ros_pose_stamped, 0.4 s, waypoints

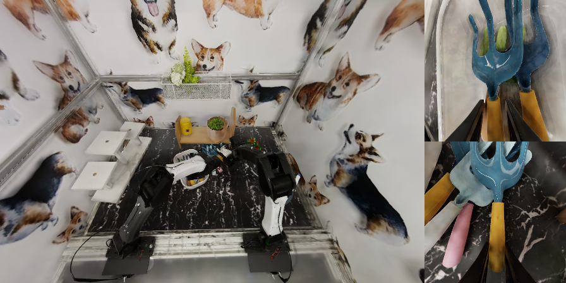R 427 -160 25, 31 31 -90, 71 -70 0, 23. L 334 66 31, 27 52 -81, 34 -84 -43, 33. Camera -50 -55 790, 65 -2 -76, -3 -100 0
right_pose: {position: {x: 0.4267, y: -0.1602, z: 0.0250}, orientation: {x: -0.899, y: -0.377, z: -0.206, w: 0.087}}
right_gripper: {position: 0.0233}
left_pose: {position: {x: 0.3338, y: 0.0658, z: 0.0308}, orientation: {x: -0.942, y: -0.133, z: -0.176, w: 0.251}}
left_gripper: {position: 0.0331}

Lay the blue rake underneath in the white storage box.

right_pose: {position: {x: 0.4075, y: -0.1670, z: 0.0312}, orientation: {x: -0.889, y: -0.411, z: -0.127, w: 0.157}}
right_gripper: {position: 0.0000}
left_pose: {position: {x: 0.3393, y: 0.0525, z: 0.0721}, orientation: {x: -0.952, y: -0.134, z: -0.183, w: 0.205}}
left_gripper: {position: 0.0337}
